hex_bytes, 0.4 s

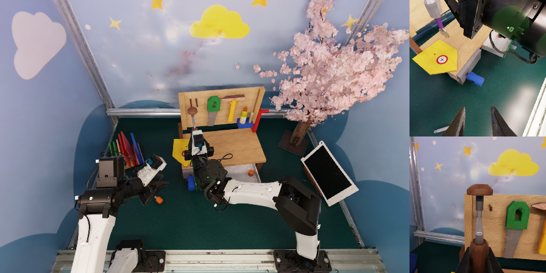R -29 564 478, -19 -24 95, 98 -1 19, 19. L -137 631 322, 64 58 50, 62 0 -79, 31. Camera 897, 1 77 63, 100 -1 0

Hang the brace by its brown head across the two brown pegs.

7A77FF8987FB800809FFF80A8057FB800800800AA8
